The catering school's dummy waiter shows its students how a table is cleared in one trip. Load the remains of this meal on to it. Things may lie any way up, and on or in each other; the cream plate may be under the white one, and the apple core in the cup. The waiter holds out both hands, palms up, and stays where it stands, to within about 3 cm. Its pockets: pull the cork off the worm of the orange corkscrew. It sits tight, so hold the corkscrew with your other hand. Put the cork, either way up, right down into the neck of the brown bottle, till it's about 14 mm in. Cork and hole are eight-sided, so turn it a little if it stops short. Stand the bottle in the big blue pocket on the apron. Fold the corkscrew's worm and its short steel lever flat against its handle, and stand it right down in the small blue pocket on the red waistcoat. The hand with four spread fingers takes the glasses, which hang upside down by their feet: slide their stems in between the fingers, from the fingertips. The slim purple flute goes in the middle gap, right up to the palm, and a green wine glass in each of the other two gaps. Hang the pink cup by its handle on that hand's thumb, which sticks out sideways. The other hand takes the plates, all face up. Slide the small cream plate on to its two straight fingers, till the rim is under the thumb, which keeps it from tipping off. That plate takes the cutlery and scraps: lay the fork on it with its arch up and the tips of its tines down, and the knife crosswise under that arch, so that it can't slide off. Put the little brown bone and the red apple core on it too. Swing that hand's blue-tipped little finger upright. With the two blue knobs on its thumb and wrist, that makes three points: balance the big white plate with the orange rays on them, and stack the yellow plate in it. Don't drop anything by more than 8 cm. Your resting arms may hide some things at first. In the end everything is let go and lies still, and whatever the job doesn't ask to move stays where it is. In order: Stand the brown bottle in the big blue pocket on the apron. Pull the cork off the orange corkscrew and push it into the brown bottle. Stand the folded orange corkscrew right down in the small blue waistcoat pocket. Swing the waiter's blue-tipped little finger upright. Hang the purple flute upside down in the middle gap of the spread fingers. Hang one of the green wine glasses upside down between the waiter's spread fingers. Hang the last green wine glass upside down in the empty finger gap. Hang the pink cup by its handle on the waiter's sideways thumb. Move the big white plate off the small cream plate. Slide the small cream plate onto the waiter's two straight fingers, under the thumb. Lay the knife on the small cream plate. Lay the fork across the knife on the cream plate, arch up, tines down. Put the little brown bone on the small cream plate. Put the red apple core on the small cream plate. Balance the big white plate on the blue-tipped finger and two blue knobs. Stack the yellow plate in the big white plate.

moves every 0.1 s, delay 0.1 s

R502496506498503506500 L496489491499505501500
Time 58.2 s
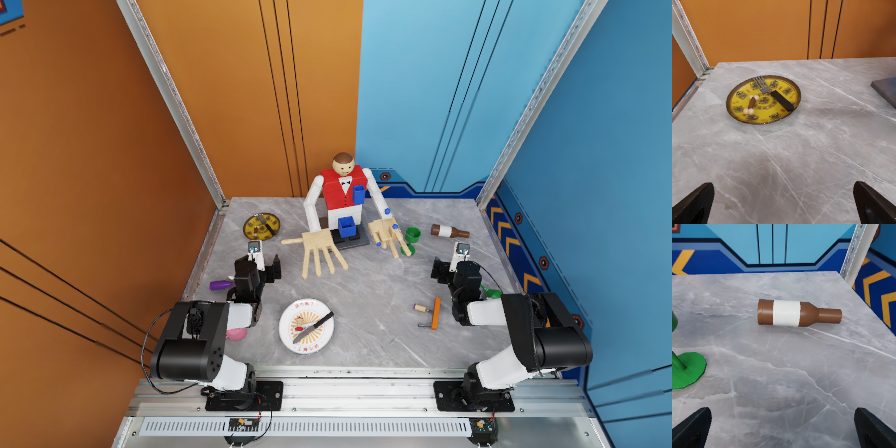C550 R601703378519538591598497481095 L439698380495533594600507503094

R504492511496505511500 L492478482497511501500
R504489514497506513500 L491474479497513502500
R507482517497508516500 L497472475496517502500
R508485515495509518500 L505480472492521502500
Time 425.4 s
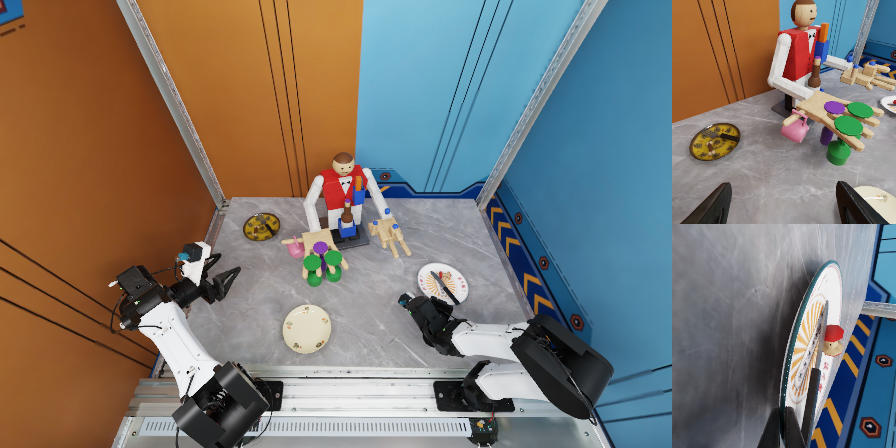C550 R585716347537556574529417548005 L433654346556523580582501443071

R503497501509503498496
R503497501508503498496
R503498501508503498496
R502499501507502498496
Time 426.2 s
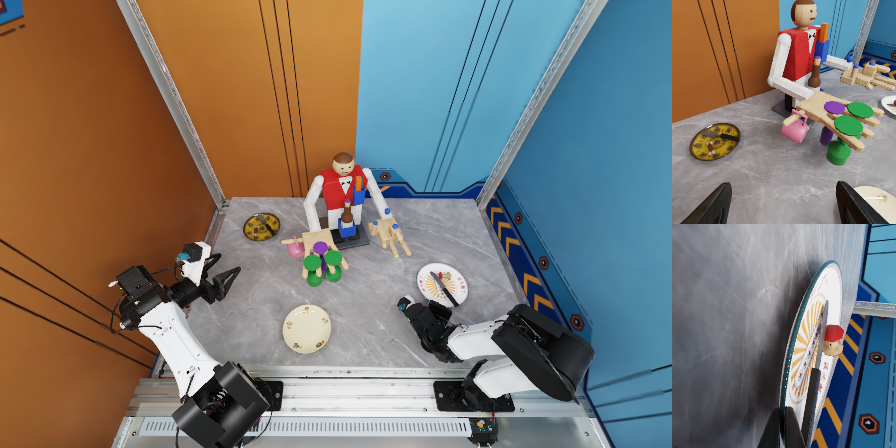C550 R585718346538551578527414543005 L433654346556523580582501443071

hold
R500500500500500500514
R501500500500500500511
R500500500500500500508
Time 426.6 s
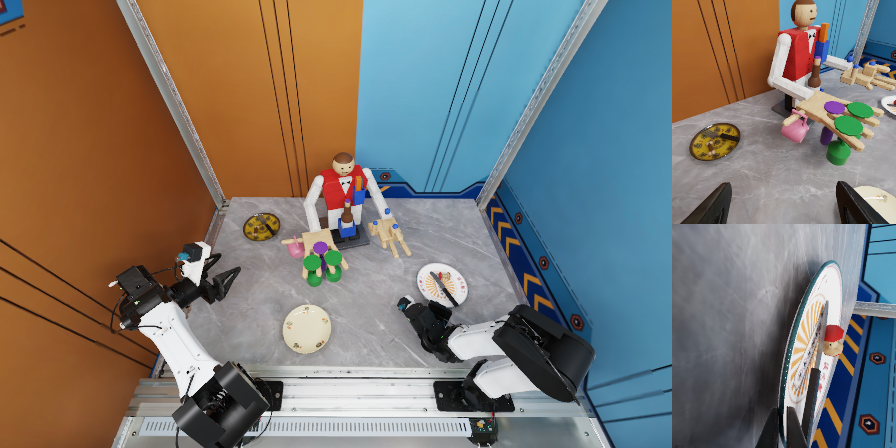C550 R585718346537551578527414543011 L433654346556523580582501443071

hold
hold
hold
R498496491
R494492484
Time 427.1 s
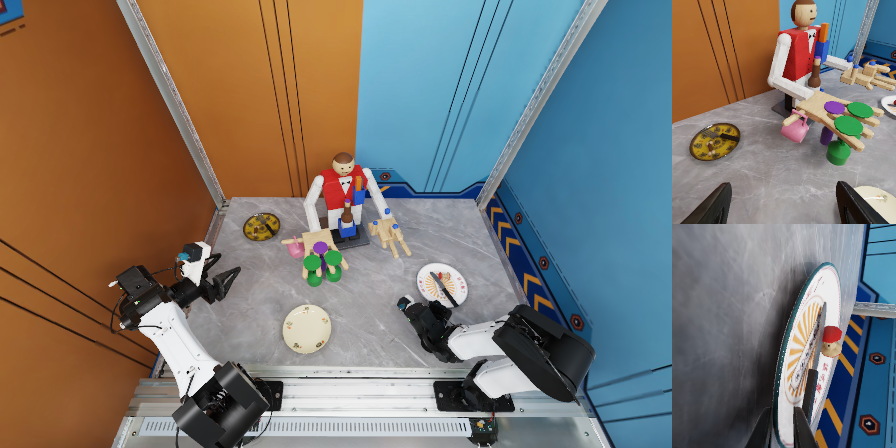C550 R585718346537550578528414543015 L433654346556523580582501443071

R495491485
R499491485499503498500
R502492485499504496500
R501490485499504496500
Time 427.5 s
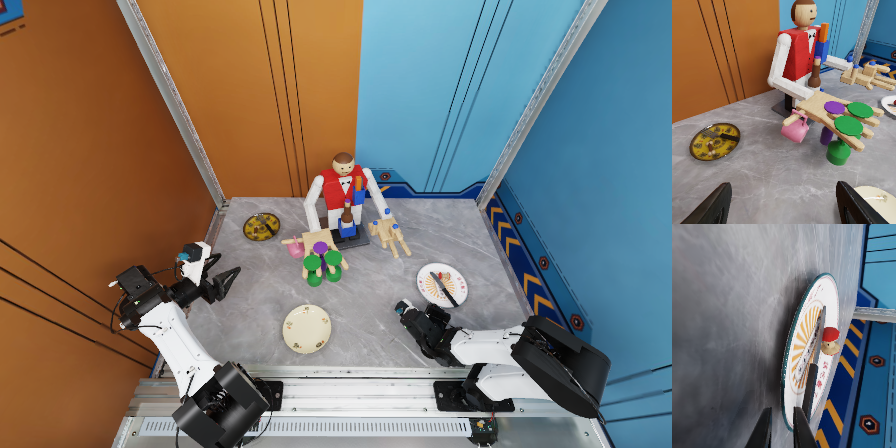C550 R581716342534552579528415544015 L433654346556523580582501443071

R502490487500504497500
R504490489501504497500
R505491490501504497500
R504490491501503497500
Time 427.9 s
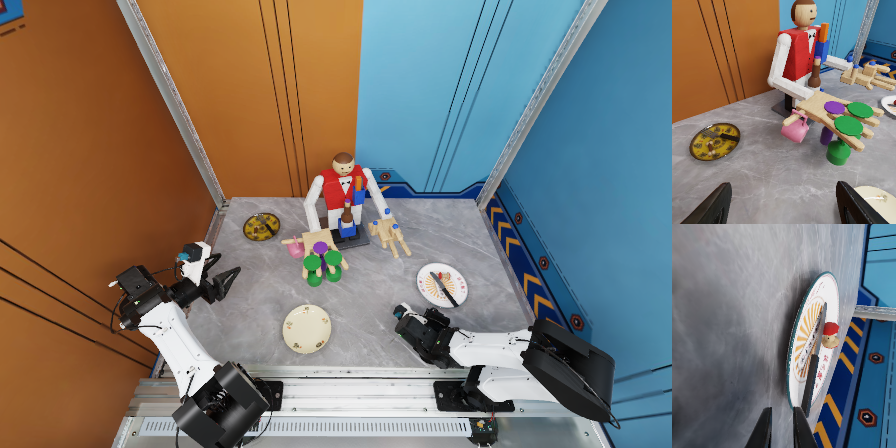C550 R580714338534553578528415545015 L433654346556523580582501443071

R502489493502503497500
R501489493502503497500
R502491496502503497500
R504492498502503497500
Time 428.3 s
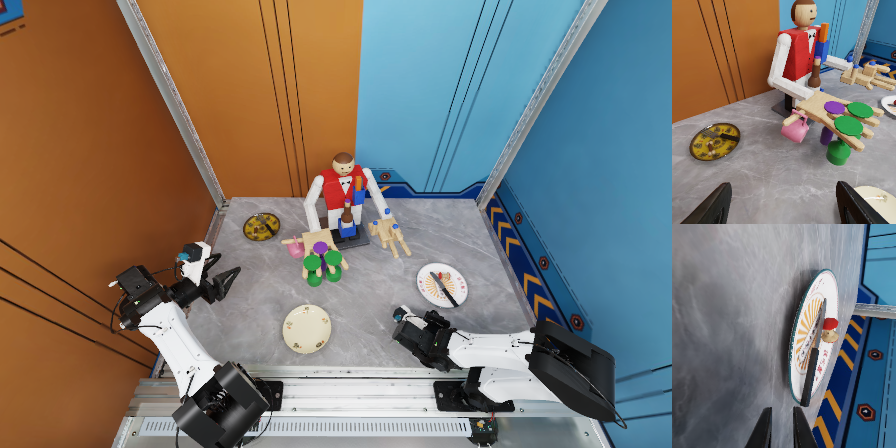C550 R579713336535553577529415545015 L433654346556523580582501443071

R506494499501502496500
R504494500501501496500
R503494501502501497500
R502494501502501497500
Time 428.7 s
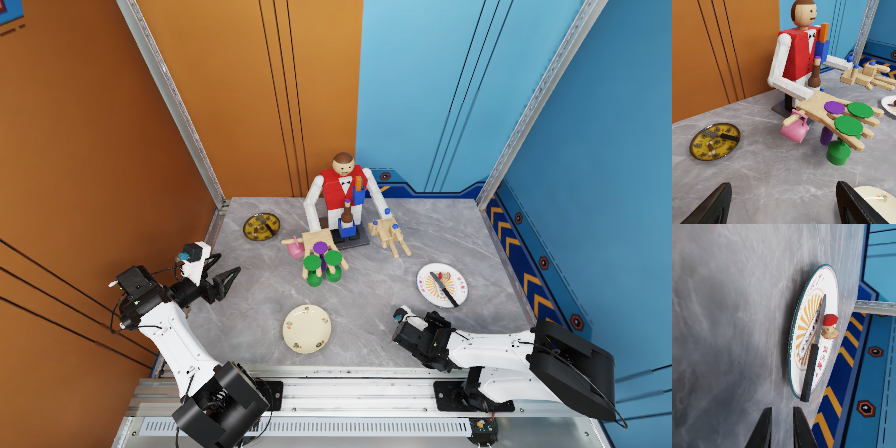C550 R579713335536553577529415545015 L433654346556523580582501443071

R502494501502501497500
R502494501502501497500
R503494501502501497500
R502494501502501497500
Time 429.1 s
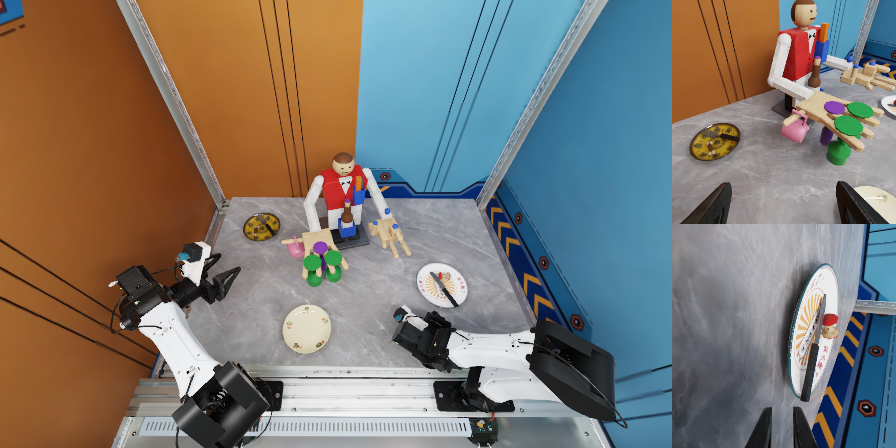C550 R579713335536553577529415545015 L433654346556523580582501443071

R502494501502501497500
R502494501502501497500
R502494501502501496500
R502494501502500496500
R502495502501500497500
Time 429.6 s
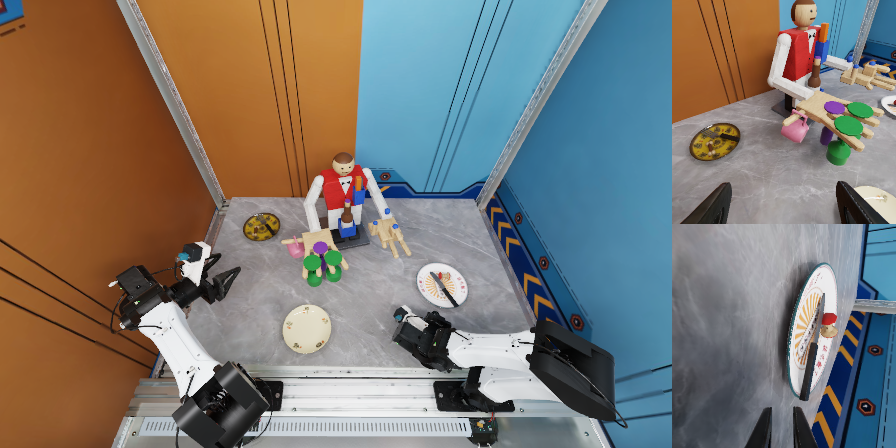C550 R579712335536552577529415544015 L433654346556523580582501443071

R502495501
R502496501
R501496501
R502496501
R502496501
R502496501
R502496501
R502496501
R501496501
R501496501
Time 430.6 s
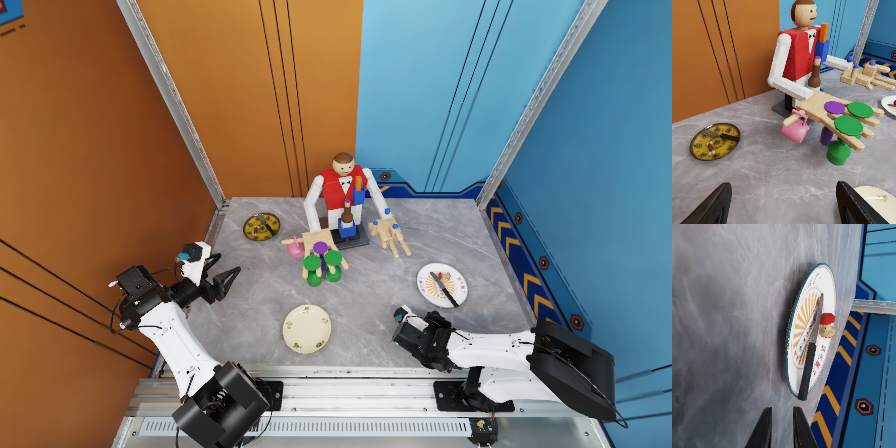C550 R579712335537552577529415544015 L433654346556523580582501443071

R501496501
R490493503499503505500
R479490505498505513500
R470488505496507520500
R469492501493507523500
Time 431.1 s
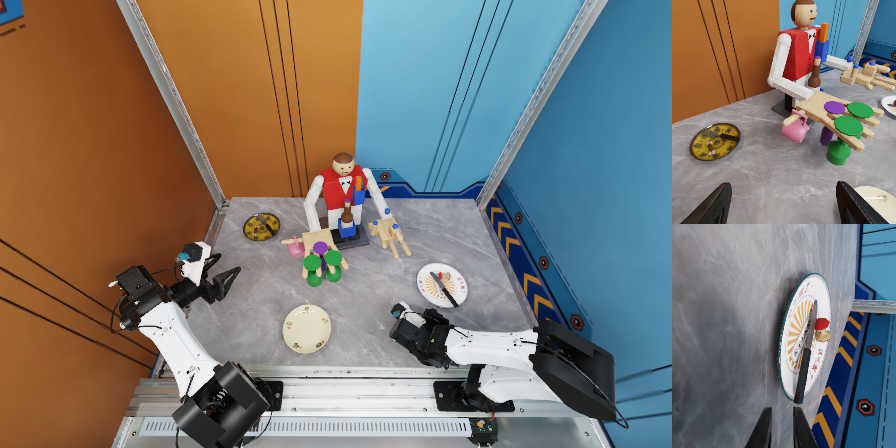C550 R575709337535554577536417542015 L433654346556523580582501443071

R472497497491508523500
R473498495490508523500
R472499494489508524500
R471499493489508524500
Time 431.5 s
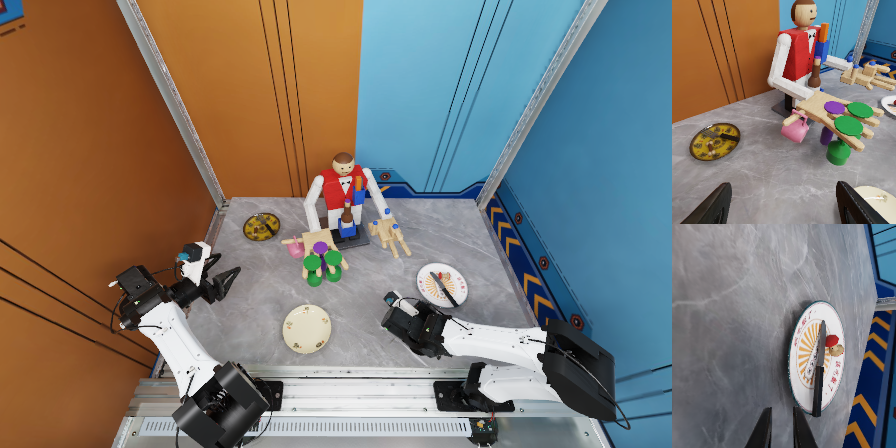C550 R566705338526564573557430542015 L433654346556523580582501443071

R471500491488508525500
R470500491488509525500
R470501490487509525500
R468500490487508525500
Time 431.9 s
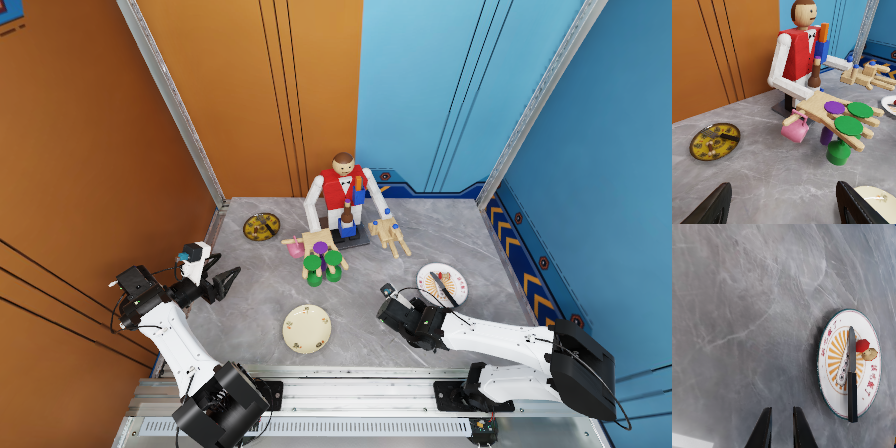C550 R557703337514574566575449542015 L433654346556523580582501443071

R468501489486508525500
R468502488486508525500
R468502488485508525500
R467502488485508525500
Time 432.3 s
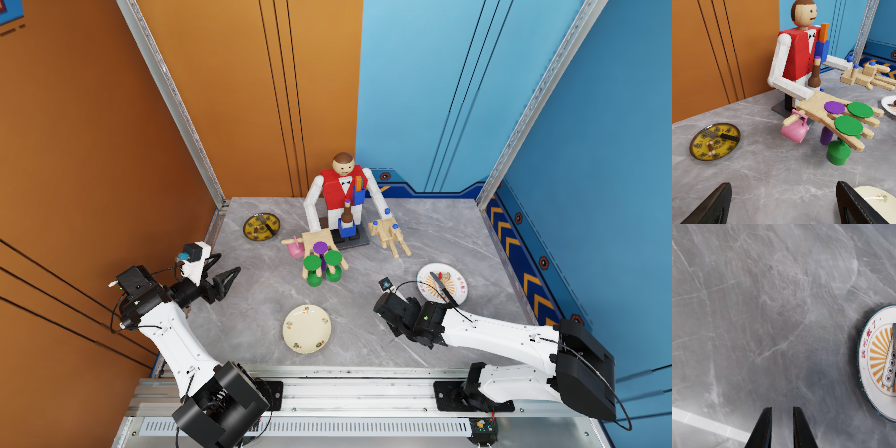C550 R549703335499582558588473540015 L433654346556523580582501443071

R465501489485507525500
R463501489485507526500
R463501489485507527500
R462500489485507527500
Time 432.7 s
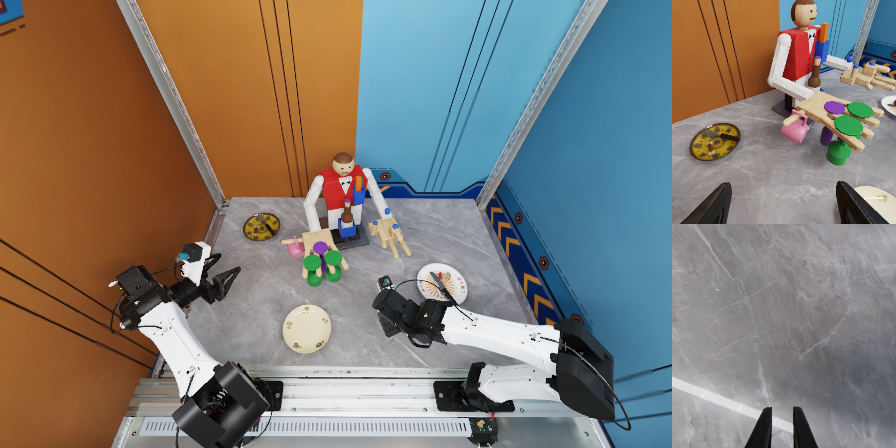C550 R541704331485587548594497535015 L433654346556523580582501443071

R461500490484506527500
R462501489483506526500
R462503489483505526500
R462504488482505526500
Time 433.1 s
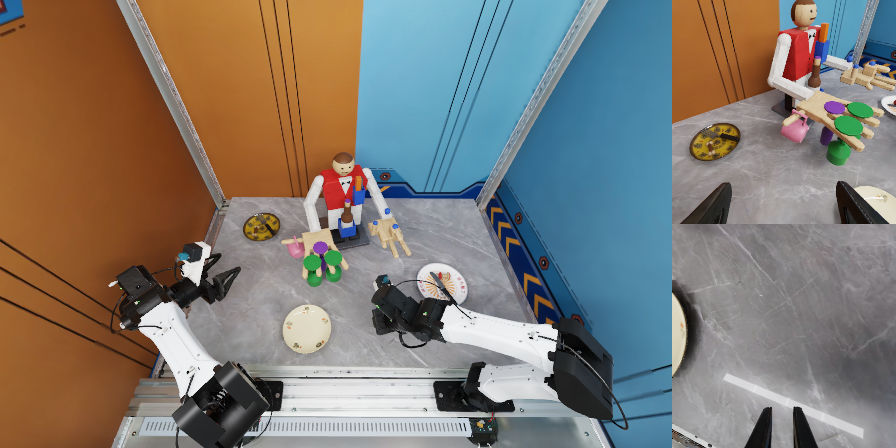C550 R532704329467586538593524527015 L433654346556523580582501443071

R463507487482504525500
R464508488481504525500
R464508489482504525500
R463506490482504526500
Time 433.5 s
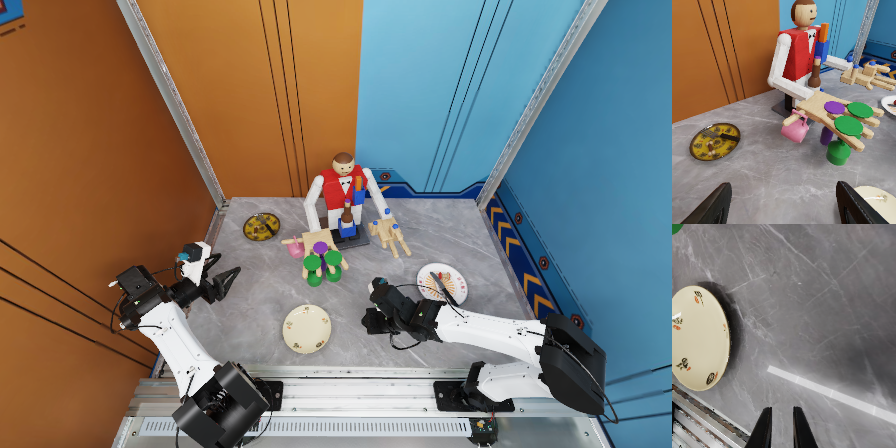C550 R523706326451583527587547516015 L433654346556523580582501443071

R464505492483503525500
R467503494485502523500
R471501496487502521500
R478498497491500516500
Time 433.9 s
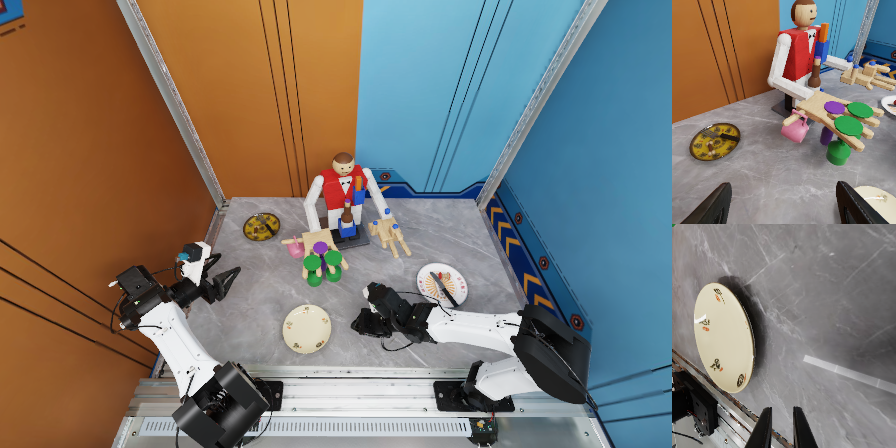C550 R515710324437575518577564503015 L433654346556523580582501443071

R482498497493500514500
R484498498494500512500
R486502497493500511500
R487504497493500510500
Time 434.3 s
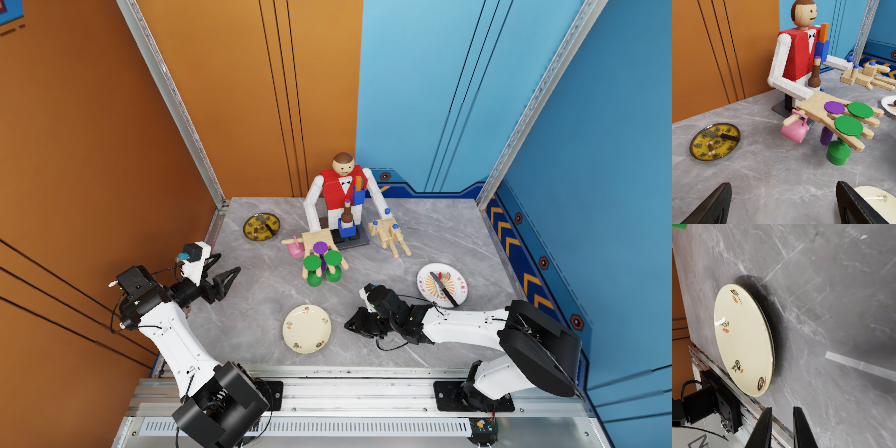C550 R510710324429569515569572496015 L433654346556523580582501443071

R488504497494499510500
R488503497494499510500
R490500498495499508500
R493499498497499507500
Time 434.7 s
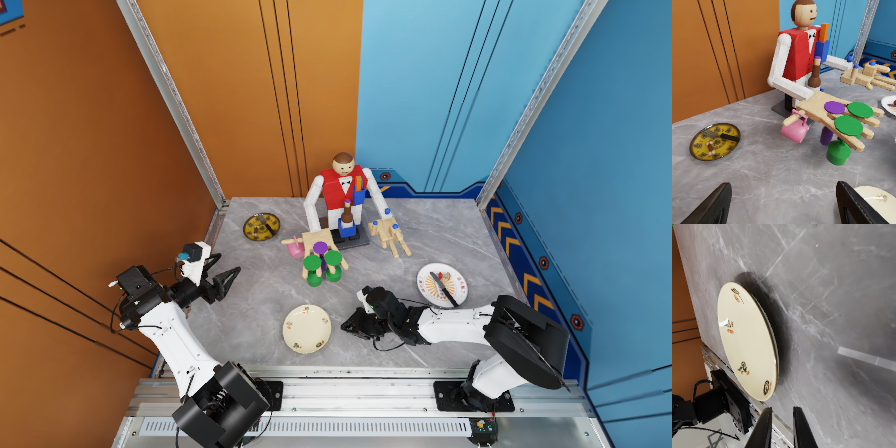C550 R507712323425565513565576491015 L433654346556523580582501443071

R495498498498498505500
R497500498499498504500
R498501498498498503500
R499502498499498502500
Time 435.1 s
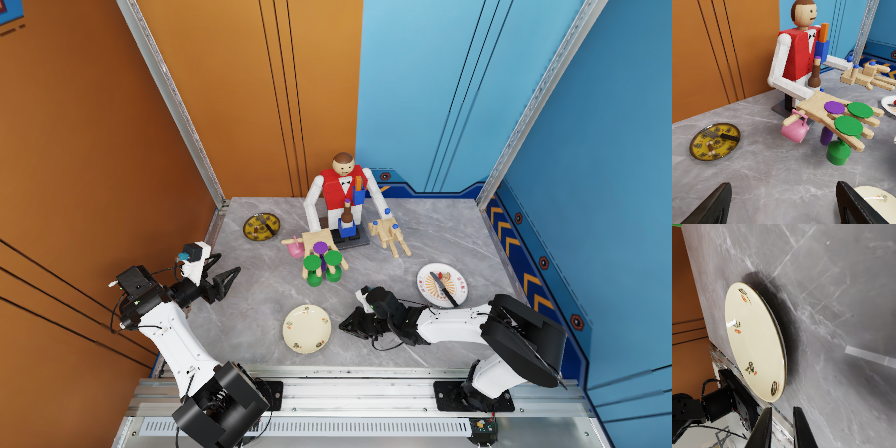C550 R506712324423563512562578490015 L433654346556523580582501443071

R499502497498498502500
R499503497499498502500
R499503497499498502500
R499503497499498502500
R500503497498498501500
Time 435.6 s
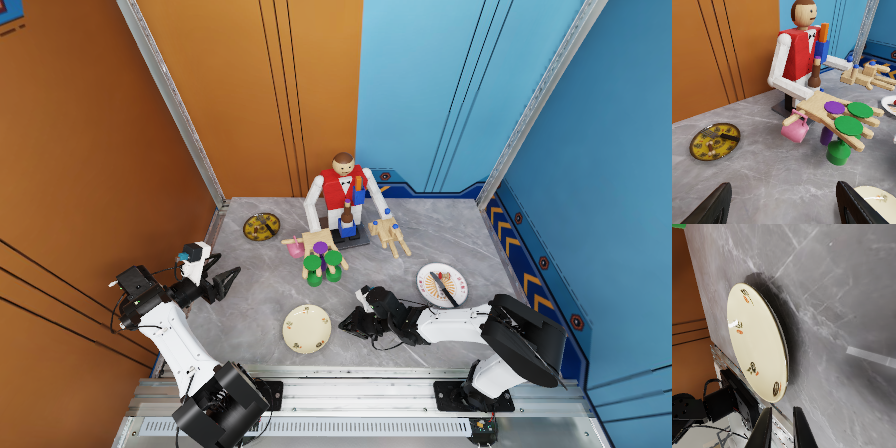C550 R506711324423562513561578490015 L433654346556523580582501443071

R500503497
R500503497
R500503497
R500503497498498501500
R500504497
R500503497
R500503497
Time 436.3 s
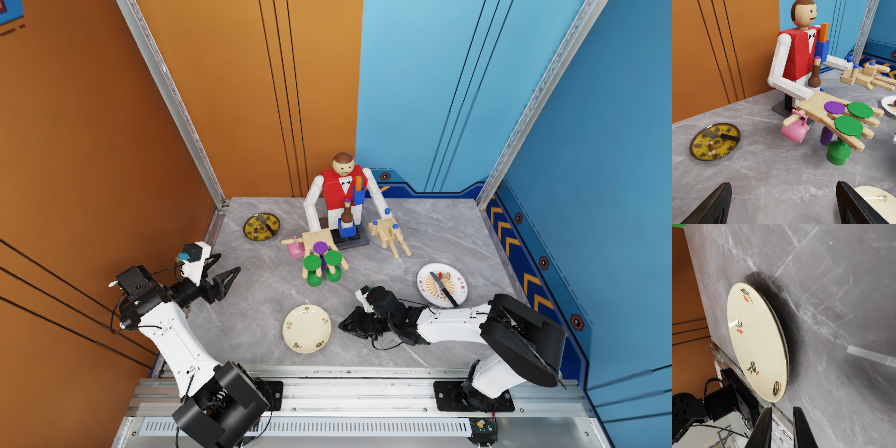C550 R506711324423562512561578490015 L433654346556523580582501443071

R500502497
R500502498
R500502498
R500502498
R500502498
R500502498
R500502498
R500502498
